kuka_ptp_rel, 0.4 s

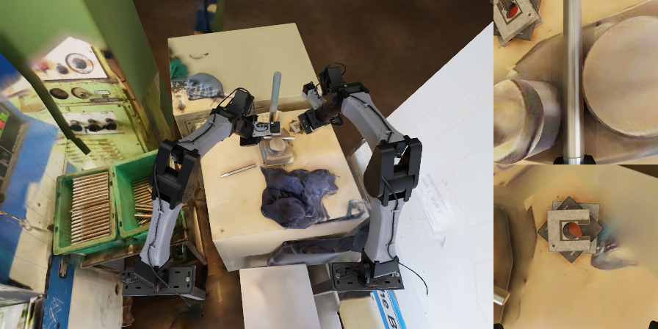R joints 12 124 111 -57 -5 -13, 489 -193 108, 30 15 -94, 43 -90 -1, 91. L joints -28 134 110 -36 24 63, 467 -14 59, 21 -56 -80, -96 5 -29, 12. Camera -89 45 908, 46 0 -89, -2 -100 -1

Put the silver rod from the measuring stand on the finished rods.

R: GRIP(92.0)
L: PTP_REL {A1 1.46, A2 -11.23, A3 -4.54, A4 -2.12, A5 1.29, A6 1.83}
L: GRIP(0.0)
